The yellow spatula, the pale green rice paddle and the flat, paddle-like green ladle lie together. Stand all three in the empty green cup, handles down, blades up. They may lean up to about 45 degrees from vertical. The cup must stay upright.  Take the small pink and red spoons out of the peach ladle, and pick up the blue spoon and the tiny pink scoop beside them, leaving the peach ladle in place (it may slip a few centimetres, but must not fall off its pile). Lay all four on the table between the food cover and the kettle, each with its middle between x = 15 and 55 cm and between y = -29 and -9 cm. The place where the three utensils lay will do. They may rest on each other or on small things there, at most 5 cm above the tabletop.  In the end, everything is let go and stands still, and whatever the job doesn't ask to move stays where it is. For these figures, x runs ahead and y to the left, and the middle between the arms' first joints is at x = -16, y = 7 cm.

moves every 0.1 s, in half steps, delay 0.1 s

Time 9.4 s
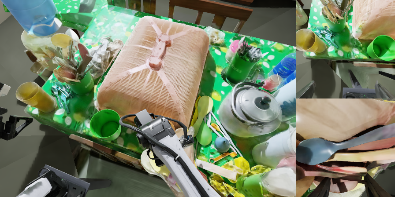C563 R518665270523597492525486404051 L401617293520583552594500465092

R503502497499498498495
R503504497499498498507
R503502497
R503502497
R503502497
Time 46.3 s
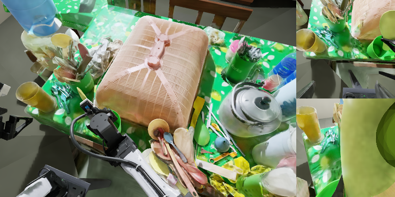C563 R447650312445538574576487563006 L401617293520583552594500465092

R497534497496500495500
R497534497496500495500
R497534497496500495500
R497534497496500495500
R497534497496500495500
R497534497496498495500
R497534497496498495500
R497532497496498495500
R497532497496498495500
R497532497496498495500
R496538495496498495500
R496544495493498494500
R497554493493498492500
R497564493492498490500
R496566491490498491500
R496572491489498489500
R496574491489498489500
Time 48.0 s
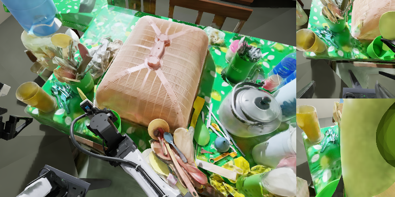C563 R447651312445538574576487563006 L401617293520583552594500465092

R496576491489498489500
R498574490489498489500
R498572490489498489500
R500572489489498489500
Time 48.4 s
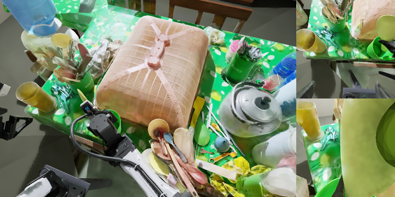C563 R446653312445540574576487564006 L401617293520583552594500465092

R500570489489498489500
R500566489490498491500
R500564489492498490500
R501562491492498490500
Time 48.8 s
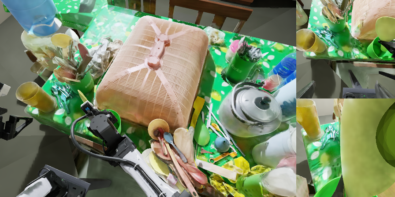C563 R446655312445541573576487564006 L401617293520583552594500465092

R499558492492498490500
R499558492493498492500
R499556492493498492500
R499556492493498492500
R499556492493498492500
R499556492493498492500
R499556492493498492500
R499556492493498492500
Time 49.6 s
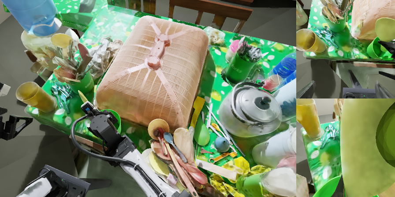C563 R446656312445541573576487564006 L401617293520583552594500465092

R500548494493498492500
R500528496496500495500
R499508498
hold
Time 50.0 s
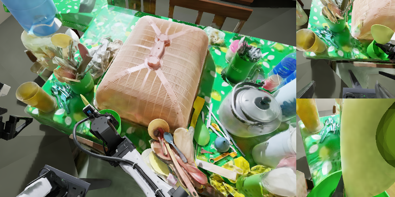C563 R446663311446545571575487565006 L401617293520583552594500465092

hold
hold
hold
R502500499499500498532
R502500499499500498532
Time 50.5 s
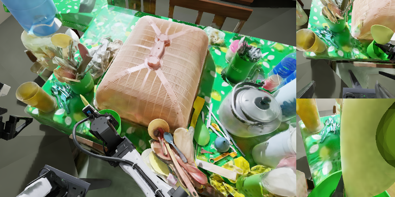C563 R446663311446545571575487565014 L401617293520583552594500465092

R502500499500500500516
hold
hold
hold
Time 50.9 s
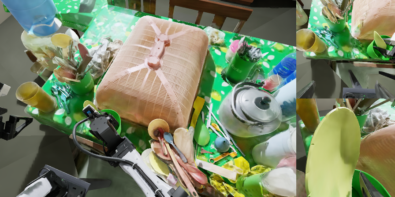C563 R446663311446545571575487565037 L401617293520583552594500465092

hold
hold
R500496500
R500496500
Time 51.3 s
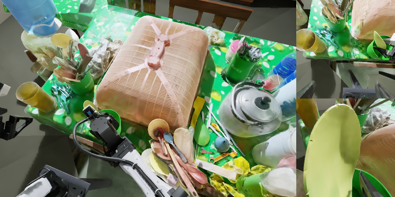C563 R446663310447546571575487565037 L401617293520583552594500465092

R500496500
R500496500
R501494502
R501494502
R500494500
R498494501
R500494500
R501494502
R500494500
R499484503
R497474503503500503500
R496448506507500506500
R494424507511500511500
R496396506516500513511
R496370506519500516511
R509346505521502520516
R508356503518502519511
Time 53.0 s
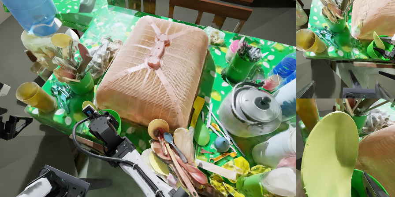C563 R446661310446544572575487564051 L401617293520583552594500465092

R519354503517504517505
R547364511510510513505
R574366518504516511505
R589368525503522512500
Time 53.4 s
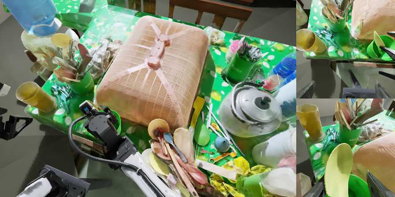C563 R448648309445540573576487564062 L401617293520583552594500465092

R602374535503526512500
R604388535500526511500
R576404528503520512500
R573402523503520514500
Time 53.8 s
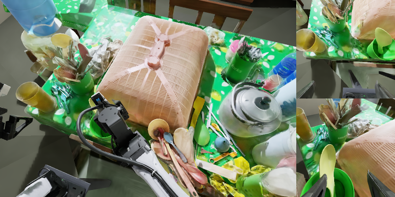C563 R462641313454545577582489556063 L401617293520583552594500465092

R580400518503522512500
R597394518500526511500
R578394519505522513500
R579398516507522512500
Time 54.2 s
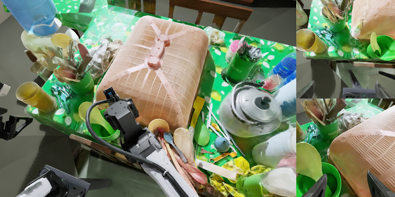C563 R473638314462550577587491549063 L401617293520583552594500465092

R585410510504522511500
R600416508500526511500
R581420509504522511500
R581430503504522509500
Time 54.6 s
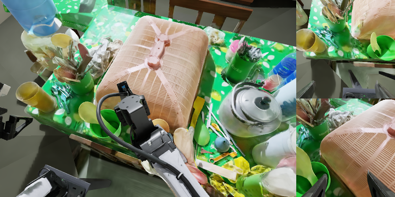C563 R484634315469553579591494540063 L401617293520583552594500465092

R586442494499524509500
R604448491496528506500
R586452494498522507500
R584462491498522507494
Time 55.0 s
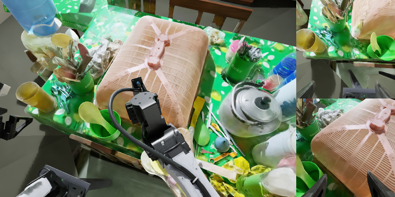C563 R495630315477556580595496531063 L401617293520583552594500465092

R590476482496524506494
R603482479493528505500
R586472484498524505500
R586472484498524505500
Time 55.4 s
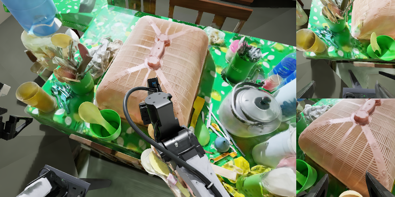C563 R506631313485560579598497521058 L401617293520583552594500465092

R590476478495524504500
R605482476493528505500
R585476482498524505500
R584480484498524505494
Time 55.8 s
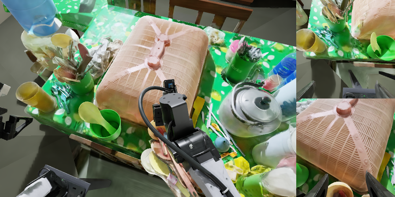C563 R519632310493564576599498511058 L401617293520583552594500465092

R588488483495524504494
R600496482491528506500
R601502490492528507500
R597506496493526509500
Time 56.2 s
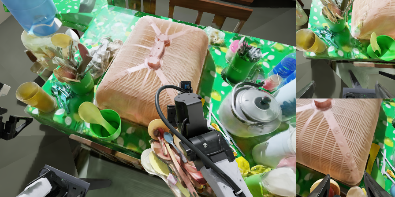C563 R529635309500568573600498501052 L401617293520583552594500465092

R587510498493524509500
R575522505489520511495
R567536512487518511495
R562548521485516512500
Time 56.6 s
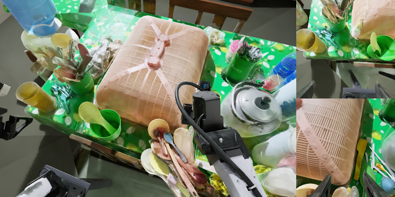C563 R545639309510572568599500486049 L401617293520583552594500465092

R553556531486514514500
R546552540488512518500
R541542544492512518500
R537542546492510518500
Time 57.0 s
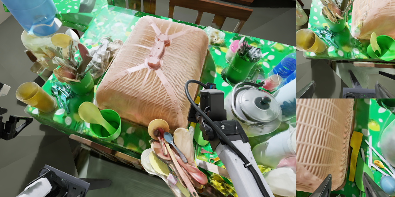C563 R553652313512580559598502479048 L401617293520583552594500465092

R534546543489510517500
R531540540489510517500
R527546537488510518500
R526544535489510517500
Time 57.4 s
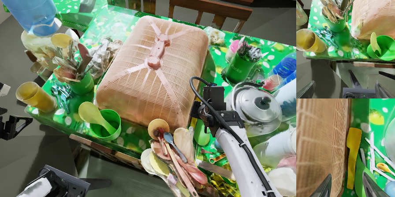C563 R558663318510586551596505473047 L401617293520583552594500465092

R522536530491508514500
R518532523491508514500
R515522522494508511500
R513516523495508510500
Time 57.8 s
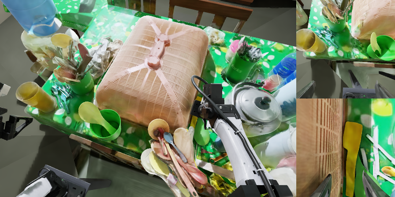C563 R561673321507590543595507470047 L401617293520583552594500465092

R514514520495506510500
R515510518497506510500
R515502516499506509500
R514498514499506509500
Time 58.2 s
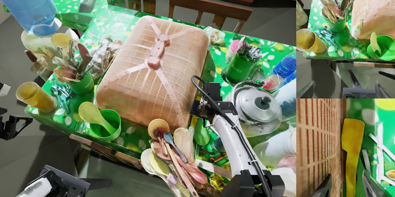C563 R561678322506592538594508468047 L401617293520583552594500465092

R512498515501506508500
R513502516498506507500
R514504514498506507500
R514502514498506507500
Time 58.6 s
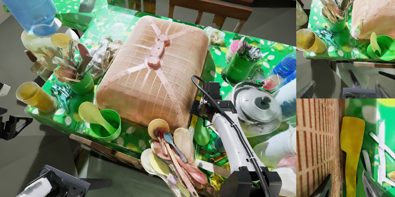C563 R561680322505593536594508467047 L401617293520583552594500465092

R513496512501504508500
R511490513503504507500
R510488513504504505500
R510488513504504505500
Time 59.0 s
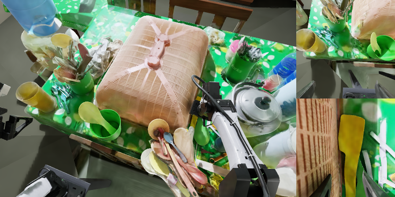C563 R562681322504594534594508466047 L401617293520583552594500465092

R511486513504504505500
R511488513504504505500
R510488513504504505500
R510488513504504505500
R511488513504504505500
R511488513504504505500
R510488513504504505500
R510488513504504505500
R511488513504504505500
R511494513502504506500
R512500515500502506500
R517510515494502507500
R517522515490502508500
R517526515490502508500
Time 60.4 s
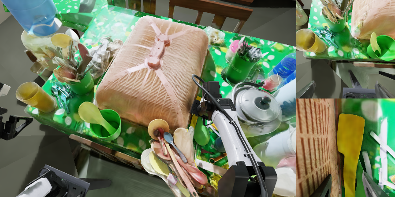C563 R562683323504595531593508465047 L401617293520583552594500465092

R514524514492500507500
R511512513496500506500
R510506513
R508504514500498504500
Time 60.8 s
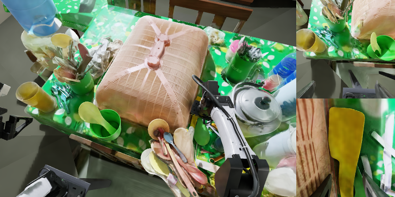C563 R564689323503597525593506464047 L401617293520583552594500465092

R507508512498498505500
R507508512
R506510510498498505500
R505516507498498505500
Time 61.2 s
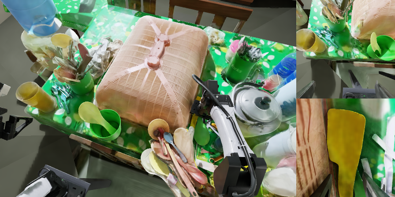C563 R564690324503597523593506464047 L401617293520583552594500465092

R505514507
R504514505498500505500
R504514505498500505500
R503512503498500505500
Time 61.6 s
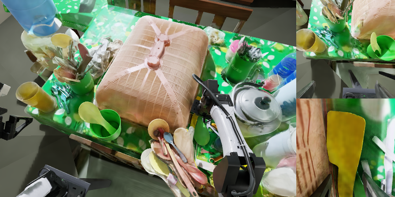C563 R565690325503597523593505464047 L401617293520583552594500465092

R501512502498500505500
R501512502498500505500
R503512501498500505500
R503512501498500505500
R503512501498500505500
R503512501498500505500
R503510501498500505500
R501510502498500505500
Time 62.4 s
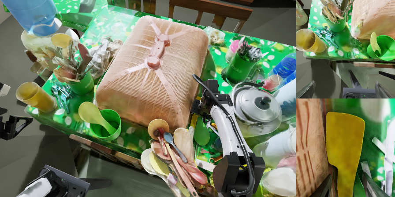C563 R565691325503597523593506464047 L401617293520583552594500465092

hold
hold
hold
R499498503
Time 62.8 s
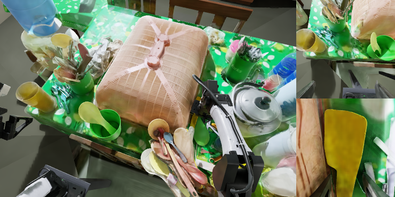C563 R565692324502598522593506464047 L401617293520583552594500465092

hold
hold
hold
R501498502501500502495
R501498502501500502495
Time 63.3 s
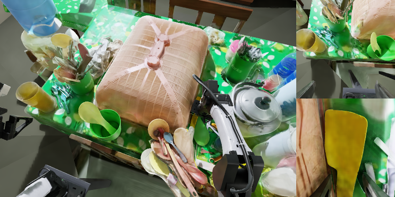C563 R565692325502598522593507464046 L401617293520583552594500465092

R503498501501500502494
R503498501500500500494
R503498501500500500494
R503498501500500500494
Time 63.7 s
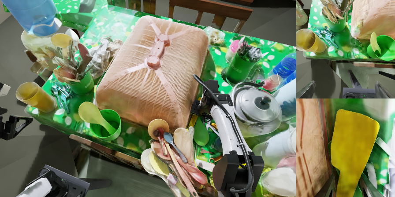C563 R565692325500598522593508464038 L401617293520583552594500465092

R503498501500500500494
R502498499500500500495
R502498499499500498507
hold
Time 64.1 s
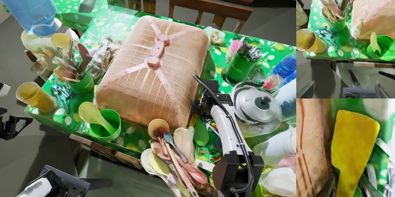C563 R565692325500598522593508464037 L401617293520583552594500465092

hold
hold
hold
hold
hold
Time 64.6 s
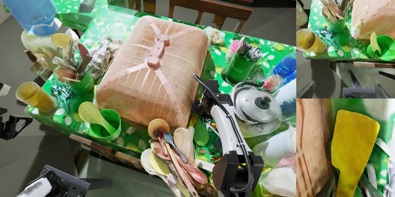C563 R565692325500598522593508464037 L401617293520583552594500465092

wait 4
R503490501504500499500
R501482504
R500464506508498499500
R501444508513498499500
R501416508517494495500
R503390507522490491500
R503358503529482486500
R506342498533476481500
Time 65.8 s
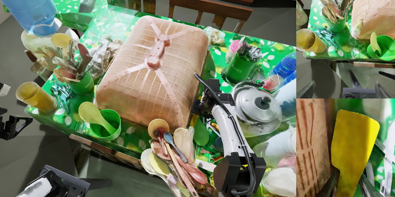C563 R565687325501597525594508467037 L401617293520583552594500465092

R504338488534472478500
R499342481534470476500
R486346471534470478500
R475348465535470480500
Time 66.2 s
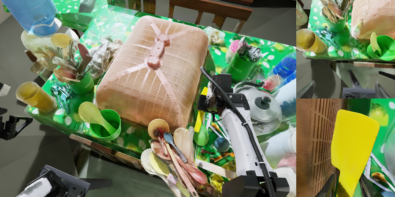C563 R566666324504592540598504480037 L401617293520583552594500465092

R461346455537472485500
R453346452541474488500
R443354447540476493500
R431364443540476497500
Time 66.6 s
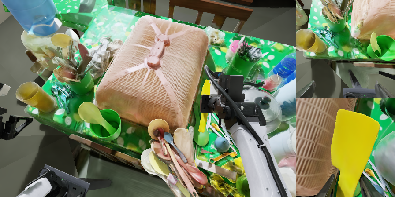C563 R561645319504582557600500494037 L401617293520583552594500465092

R417382447537474501500
R409396450535474501500
R406418457529474504500
R408434463525476503500
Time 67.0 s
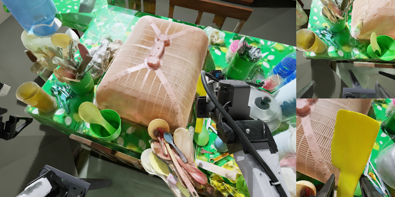C563 R549628313497570571600499506037 L401617293520583552594500465092

R419446469520478503500
R418456472519480503500
R415458475519480503500
R413458474519480503500
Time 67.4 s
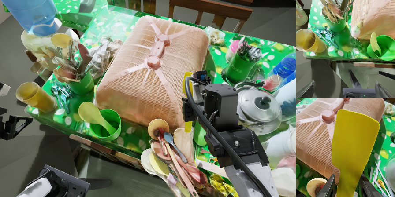C563 R535623311488563576599499517037 L401617293520583552594500465092

R413462476516480502500
R415468480516480502500
R414470482516480502500
R438478485513486501500
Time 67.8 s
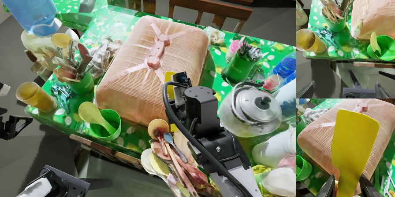C563 R520620310478558578596498528037 L401617293520583552594500465092

R435486487511486500500
R428490492511484500500
R414496493510482498500
R434498496508486499500
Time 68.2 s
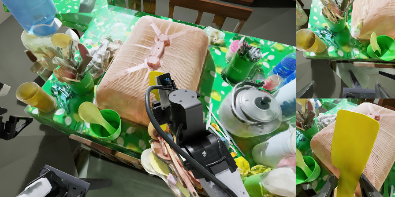C563 R508618309470554579593497537037 L401617293520583552594500465092

R435488500508488499500
R430472502513486501500
R412468500516482502500
R431472499514486503500
